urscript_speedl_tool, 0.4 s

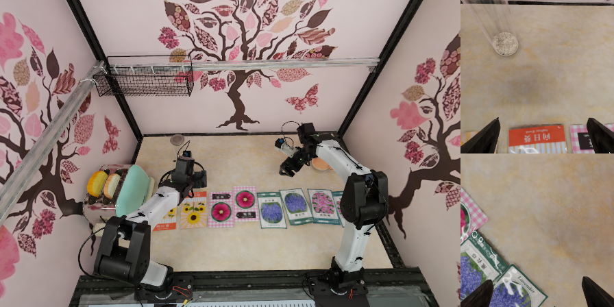R 246 768 560, -32 92 24, 63 2 78, 93. L -170 768 509, 1 71 70, 100 -3 1, 93. Camera 888, -1 77 64, 100 1 0

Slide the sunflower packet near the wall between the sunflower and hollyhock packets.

halt
